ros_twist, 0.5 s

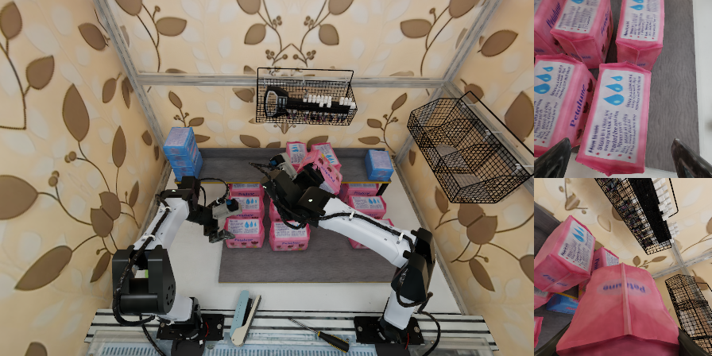R 375 -51 325, 90 -38 -20, -6 -58 81, 71. L 282 199 151, 13 -68 -72, -99 -17 -2, 92. Camera -123 69 882, 64 1 -77, 1 -100 0

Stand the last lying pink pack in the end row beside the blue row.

right_twist: {linear: {x: -0.065, y: -0.096, z: -0.040}, angular: {x: 0.57, y: 0.03, z: -0.41}}
right_gripper: {position: 0.030}
left_twist: {linear: {x: 0.004, y: -0.005, z: 0.003}, angular: {x: -0.03, y: 0.01, z: 0.05}}
left_gripper: {position: 0.093}
